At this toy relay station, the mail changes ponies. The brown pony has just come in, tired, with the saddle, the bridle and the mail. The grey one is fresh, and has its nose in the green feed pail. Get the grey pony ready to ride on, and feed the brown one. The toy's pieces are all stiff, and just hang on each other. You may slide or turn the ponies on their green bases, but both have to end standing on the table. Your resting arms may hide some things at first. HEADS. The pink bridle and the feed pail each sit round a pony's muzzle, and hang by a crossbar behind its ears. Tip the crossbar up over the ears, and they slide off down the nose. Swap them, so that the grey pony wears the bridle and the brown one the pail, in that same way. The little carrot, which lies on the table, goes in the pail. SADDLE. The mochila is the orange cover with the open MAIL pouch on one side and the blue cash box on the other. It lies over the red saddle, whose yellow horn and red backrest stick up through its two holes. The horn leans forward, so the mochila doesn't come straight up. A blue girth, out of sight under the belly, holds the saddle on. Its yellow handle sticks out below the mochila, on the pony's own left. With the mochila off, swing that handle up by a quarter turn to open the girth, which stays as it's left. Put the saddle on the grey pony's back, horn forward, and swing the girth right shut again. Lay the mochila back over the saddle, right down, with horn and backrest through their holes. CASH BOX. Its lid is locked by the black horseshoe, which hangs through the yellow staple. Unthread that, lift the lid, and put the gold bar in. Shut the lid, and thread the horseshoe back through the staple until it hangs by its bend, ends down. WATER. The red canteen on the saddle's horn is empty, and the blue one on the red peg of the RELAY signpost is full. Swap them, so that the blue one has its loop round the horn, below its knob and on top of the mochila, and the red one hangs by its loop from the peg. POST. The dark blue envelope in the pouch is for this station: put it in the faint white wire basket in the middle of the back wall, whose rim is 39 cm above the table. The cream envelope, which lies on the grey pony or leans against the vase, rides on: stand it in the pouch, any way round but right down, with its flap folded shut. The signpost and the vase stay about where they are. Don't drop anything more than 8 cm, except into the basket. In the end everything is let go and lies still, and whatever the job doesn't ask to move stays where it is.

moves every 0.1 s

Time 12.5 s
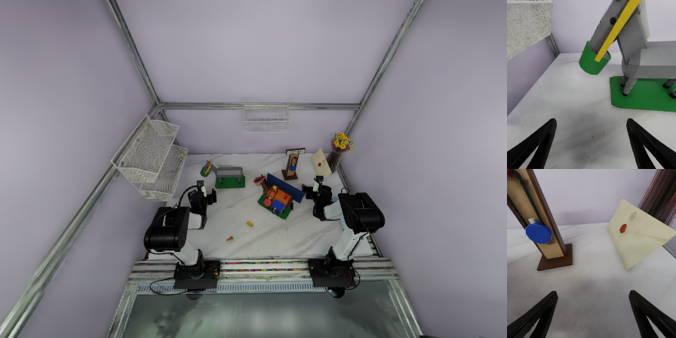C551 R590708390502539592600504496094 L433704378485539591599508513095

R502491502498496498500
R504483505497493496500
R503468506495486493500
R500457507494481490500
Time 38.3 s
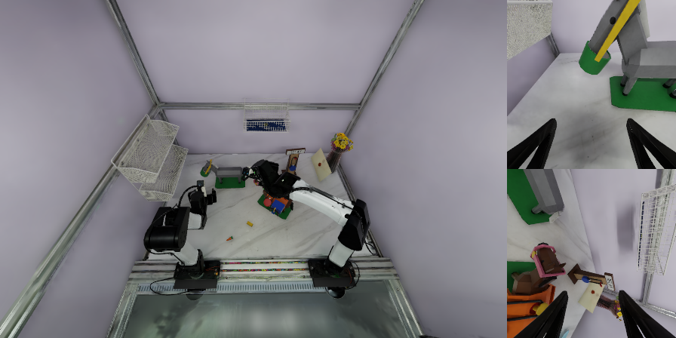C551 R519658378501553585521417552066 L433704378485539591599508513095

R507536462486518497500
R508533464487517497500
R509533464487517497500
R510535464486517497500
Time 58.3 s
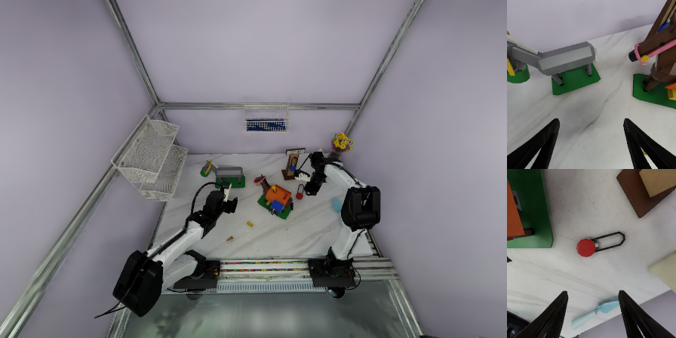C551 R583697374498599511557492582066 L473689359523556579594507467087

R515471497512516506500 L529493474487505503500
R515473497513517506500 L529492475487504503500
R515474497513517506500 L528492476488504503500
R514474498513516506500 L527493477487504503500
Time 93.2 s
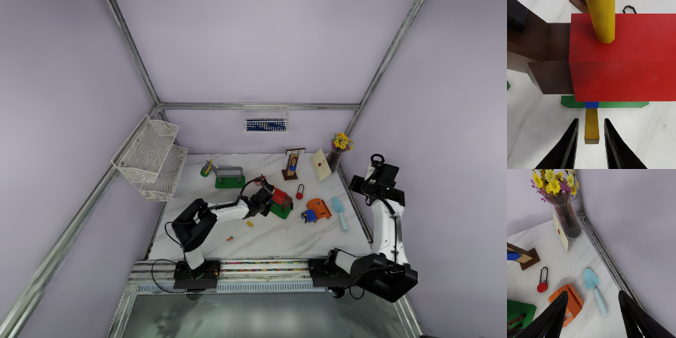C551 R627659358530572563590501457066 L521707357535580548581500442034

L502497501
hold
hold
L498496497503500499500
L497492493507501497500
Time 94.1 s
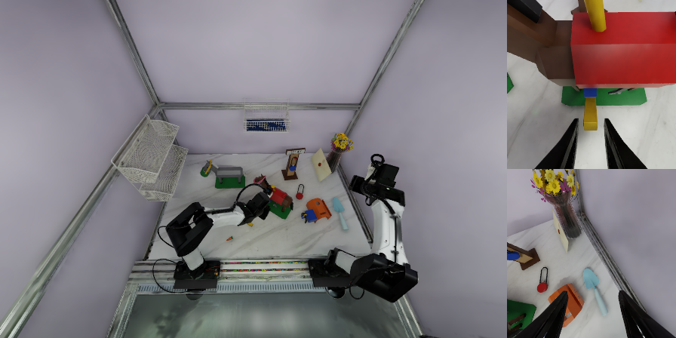C551 R627659358530572563590501457066 L519707354540573556581501441034

L499486499519499486500
L501484501520500485500
L502484503519499486500
L503484504517499488500
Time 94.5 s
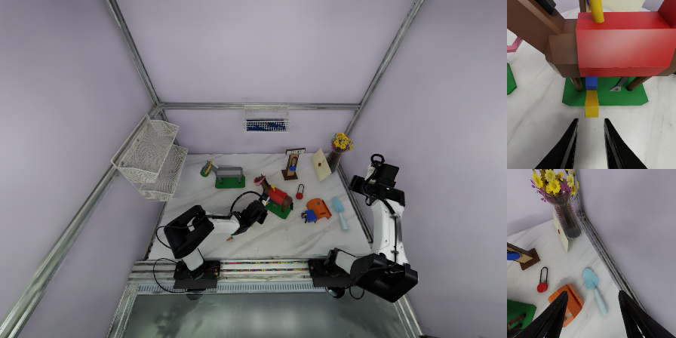C551 R627659358530572563590501457066 L518708353546560565581501441034

L504484505517500488500
L502489504517500488500
L500495502518500488500
L500495501519500487500
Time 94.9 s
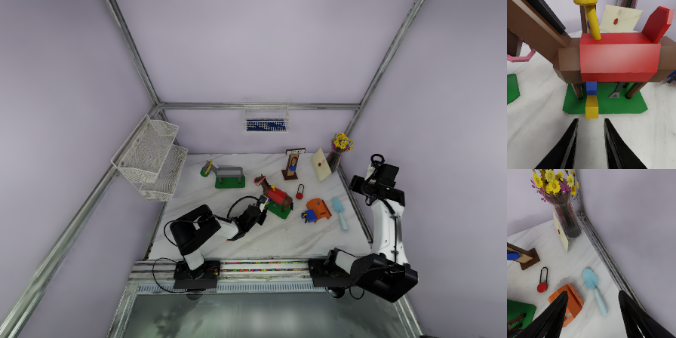C551 R627659358530572563590501457066 L518708354551546573581502442034

L502489502520500485500
L503483503520500484500
L504478505517499485500
L505476507514499488500
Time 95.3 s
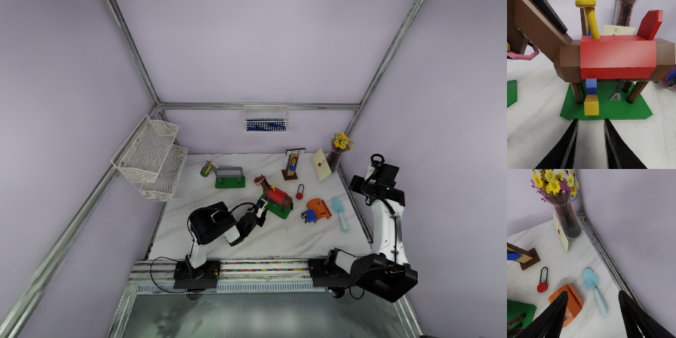C551 R627659358530572563590501457066 L519709355555530578581502442034

L505477507511500490500
L505483507509500493500
L504489508507500494500
L503493505505500496500
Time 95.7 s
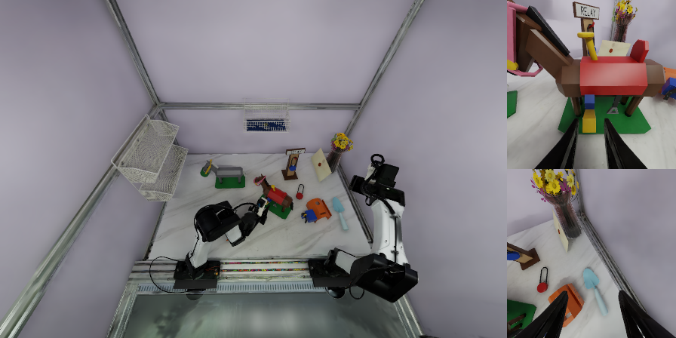C551 R627659358530572563590501457066 L522706357557520580581501442034

L500495503503500497500
L498497501
L498498501
L497500500
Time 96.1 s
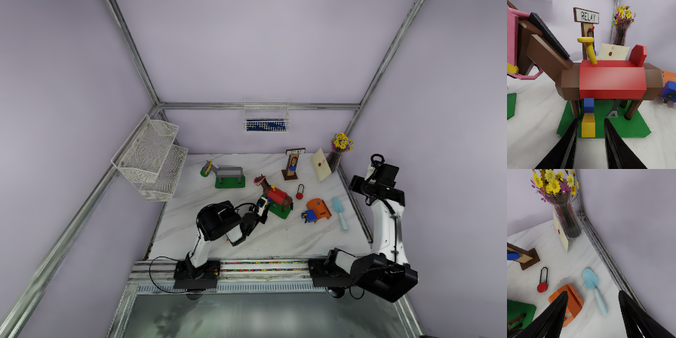C551 R627659358530572563590501457066 L522705357557518580581500442034

L497500500
L497500500
L497500500
L497501500
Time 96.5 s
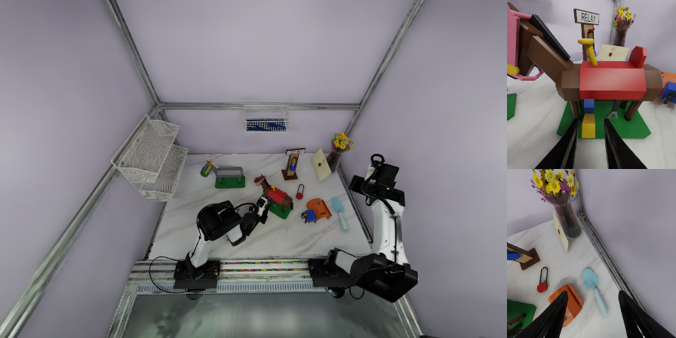C551 R627659358530572563590501457066 L522705357557517580582500442034

L497501500
L498502499
L498502498
L499502498
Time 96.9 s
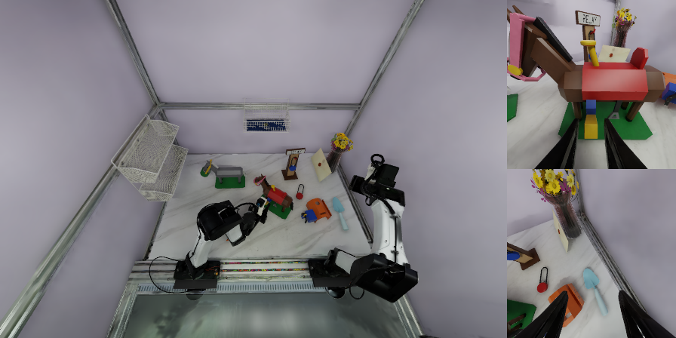C551 R627659358530572563590501457066 L522704358557516581582500442034

L499502498
hold
L500501500499500501473
L500500500499500501473
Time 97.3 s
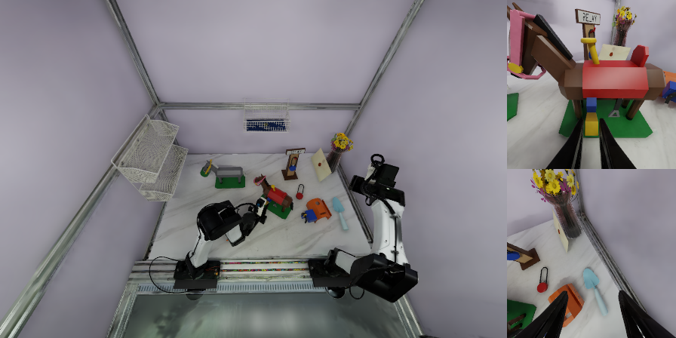C551 R627659358530572563590501457066 L521705357557517581582500442017

L500500500499500501486
L500500500499500501494
L500500500499500501494
L500500500499500501494
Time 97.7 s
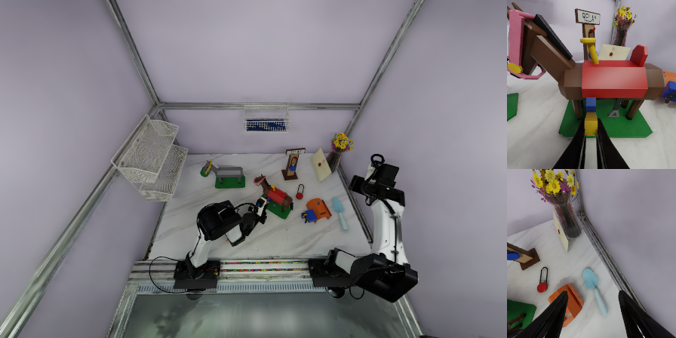C551 R627659358530572563590501457066 L521705357557517580582500442014

hold
hold
hold
hold
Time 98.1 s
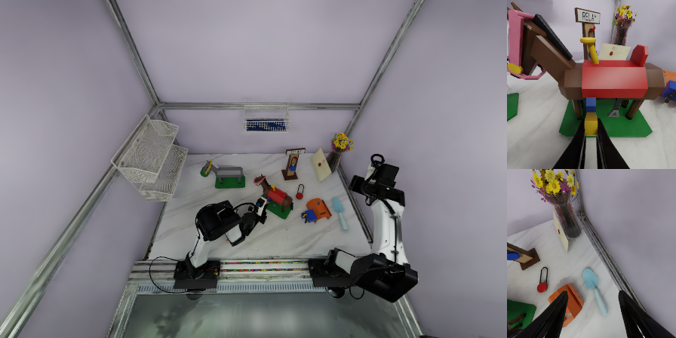C551 R627659358530572563590501457066 L521705357557518580582500442014

hold
L500498500497500501490
L500496500494500502490
L500495499489500506490
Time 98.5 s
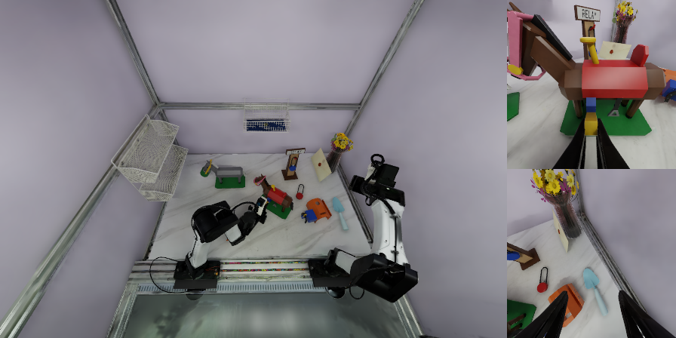C551 R627659358530572563590501457066 L521704357556522580582501442014

L500495499486500508490
L500496499482500511490
L499499498480500512490
L499500498478499513490
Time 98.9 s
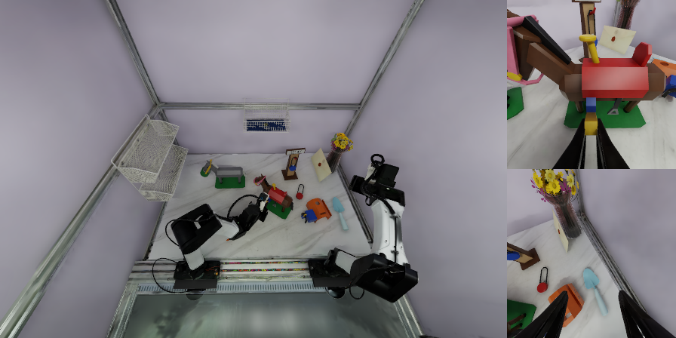C551 R627659358530572563590501457066 L521701357553540575581502442014

L500500498477499514490
L500502498476499515490
L499505497475499516490
L497505496474499516490
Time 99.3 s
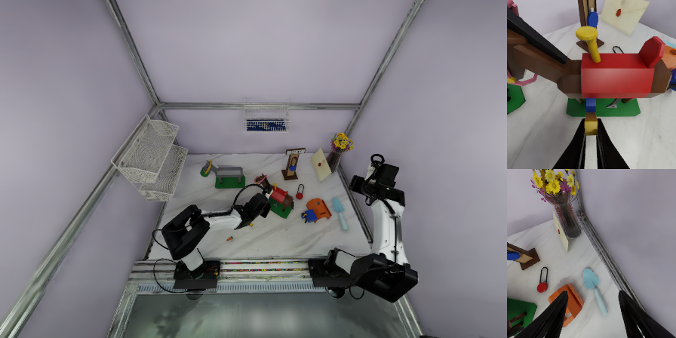C551 R627659358530572563590501457066 L521699357545563564581502442014

L496505495474499517490
L496505495473499517490
L497505495473499517490
L497507496481499512490
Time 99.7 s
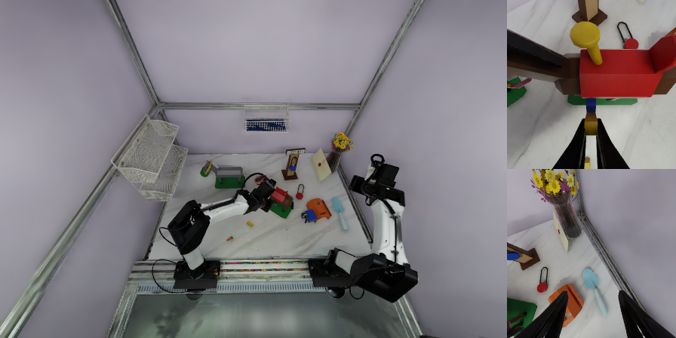C551 R627659358530572563590501457066 L521697357533582546581501441014

L498509496489499507490
L498510496494499503490
L498510497496499502490
L499509497496499502490
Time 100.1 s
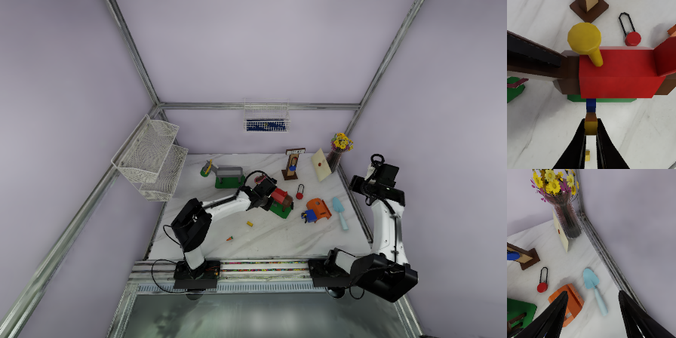C551 R627659358530572563590501457066 L521697357531585543581500441014

L499509498497499502490
L499509498497499502490
L499508498497499502490
L499506498
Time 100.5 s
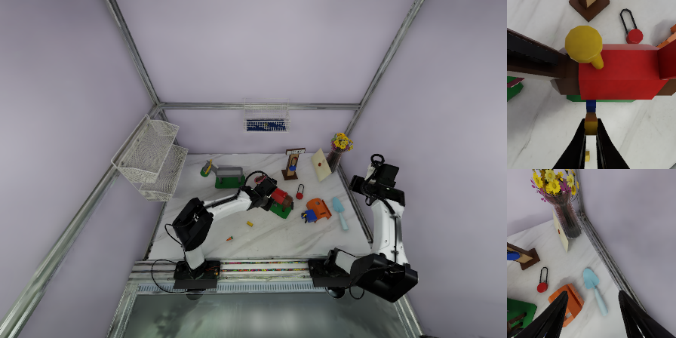C551 R627659358530572563590501457066 L521698357530586542581500441014

L499504498
L499503498
L499503498
L499503498
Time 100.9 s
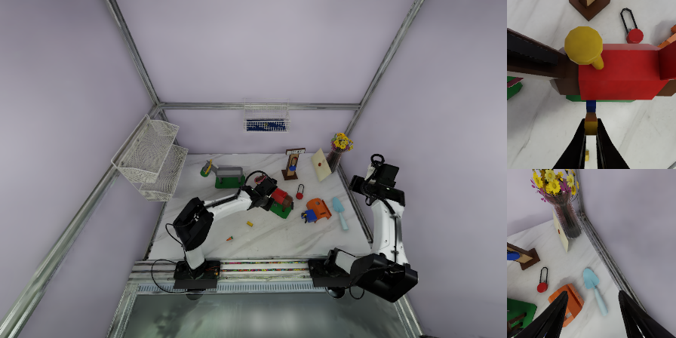C551 R627659358530572563590501457066 L521698357530586541581500442014

L499503499
L499503499
L499503499
L499503499
L499503499
L499503499
L499503499
L498503499
L498503499
L498503499
L499503499
L499503499
L498503499
L498503499
L499502499499500501523
L499503499499500501523
L500501500500501500518
L506489505504501496500
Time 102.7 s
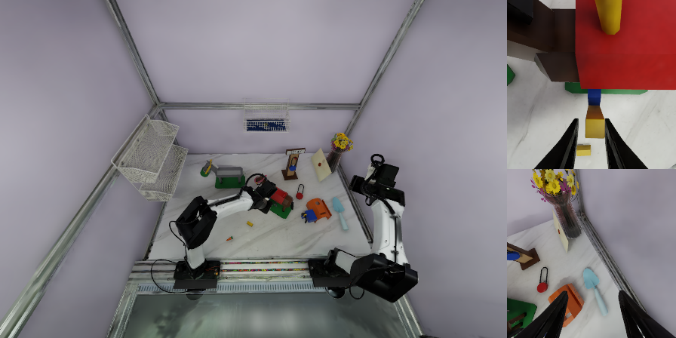C551 R627659358530572563590501457066 L518704354523591536582502442035

L511481509506501493500
L511480510507501493500
L510481509506501493500
L509482507505501494500
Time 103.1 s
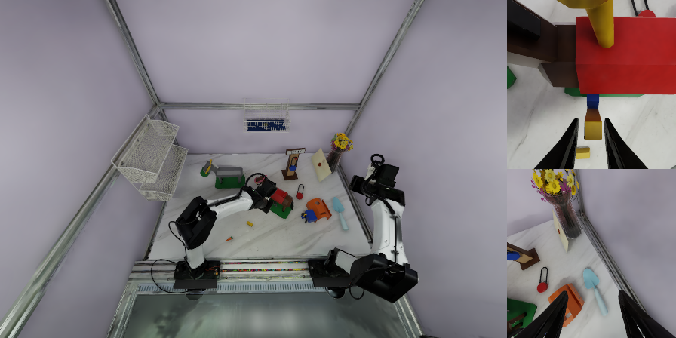C551 R627659358530572563590501457066 L520702355526589538582501442035

L506486505504501496500
L504491504503501498500
L502496502
L501498501
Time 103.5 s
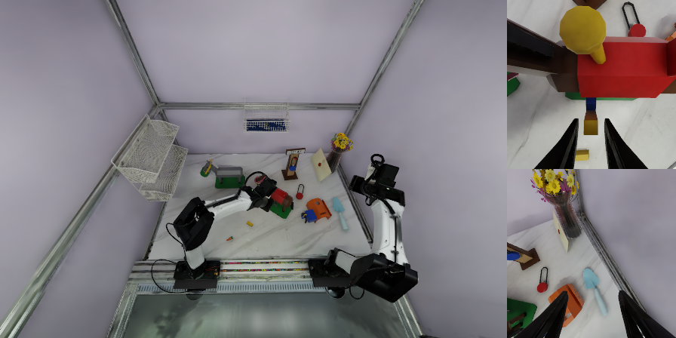C551 R627659358530572563590501457066 L521699356529587540581500442035

hold
hold
hold
hold
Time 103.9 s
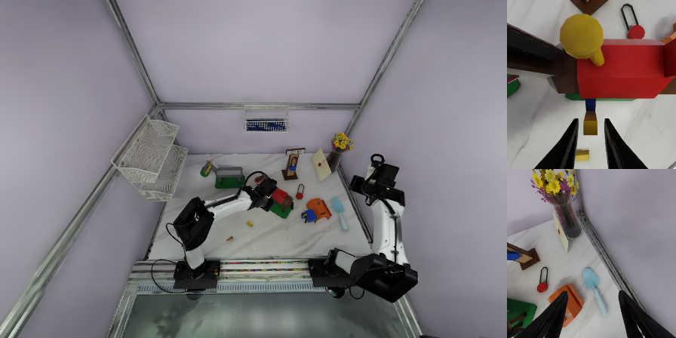C551 R627659358530572563590501457066 L521699356529587540581500441035

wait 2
L496491496
L493481491
L486468488501500501500
L480460486502501502500
L469470494504505508500
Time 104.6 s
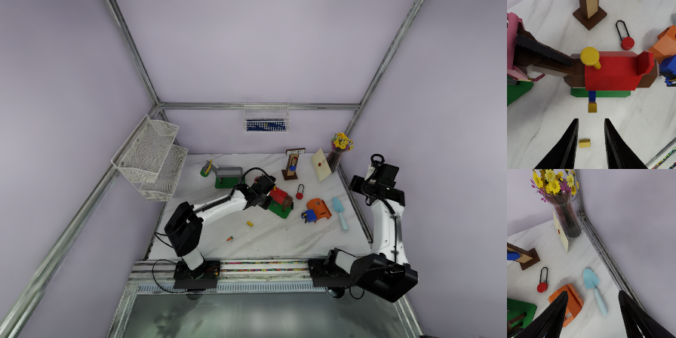C551 R627659358530572563590501457066 L518687355532584544581500441035

L459484502505509513500
L460500505504510515500
L457508513506512517540
L458511516507515517540
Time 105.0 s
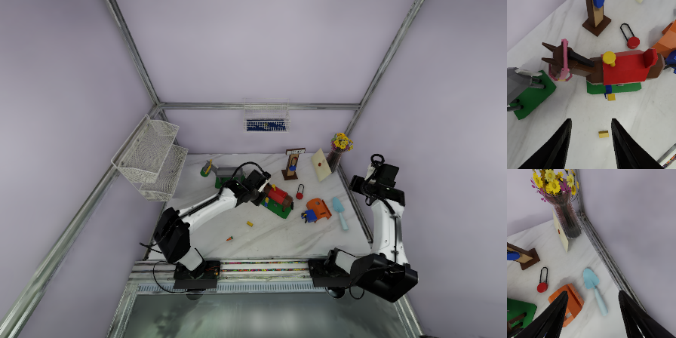C551 R627659358530572563590501457066 L508681358529583548574513434064

L466512513506513515537
L468510517507514514517
L470508520509516514509
L474508518508514512500
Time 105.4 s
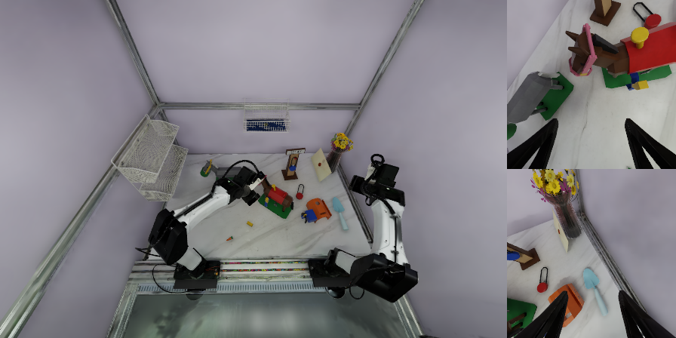C551 R627659358530572563590501457066 L497682365523582552564528428090

L472508521509515512500
L473508522510517512500
L476509519508515510500
L476511522508516511500
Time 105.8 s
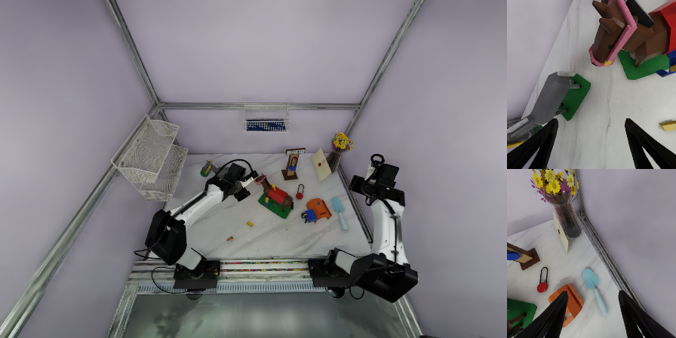C551 R627659358530572563590501457066 L487683372520579557551542425090

L477512523508518511500
L480514521507516510500
L478516523508517511500
L479518525508518511500
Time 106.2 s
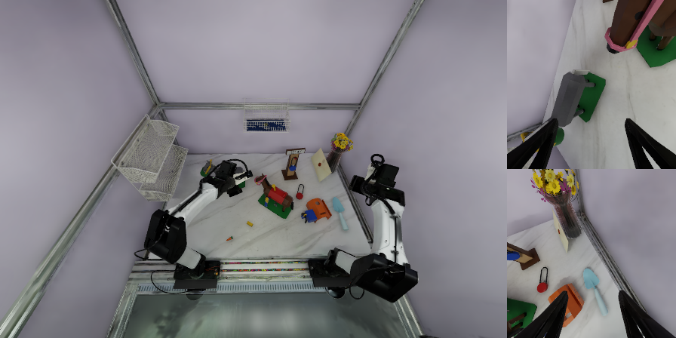C551 R627659358530572563590501457066 L479682380519575563536554424090

L481519523506517510500
L481521527506517510500
L484522528507517510500
L484522528507517509500
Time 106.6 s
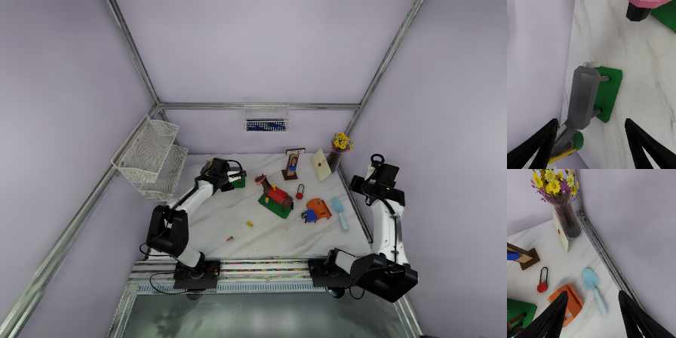C551 R627659358530572563590501457066 L470684389519572567520564426090

L489523526506514507500
L495523522504512505500
L500523518502510503500
L502521515501508502500
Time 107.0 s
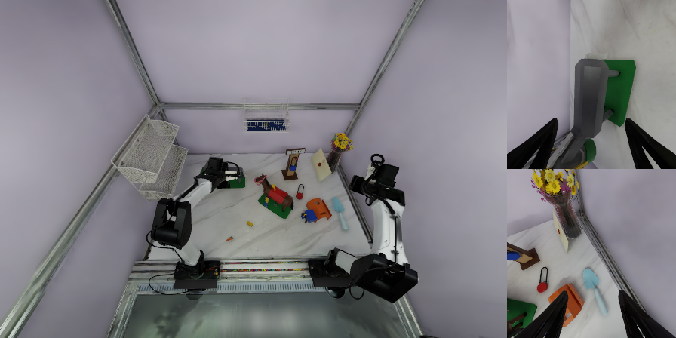C551 R627659358530572563590501457066 L466689395521570569508569428090

L501517514501507501500
L501514513501506500500
L501512513501505500500
L501513512500504500500
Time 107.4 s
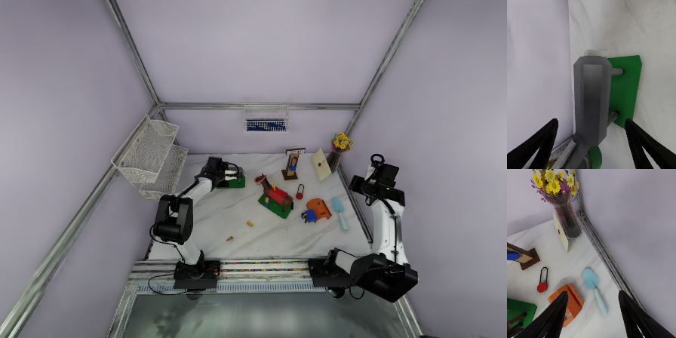C551 R627659358530572563590501457066 L466690399522569570503571429090

L501514511500504499500
L501515510499503499500
L501514507499503499500
L502513505498502498500
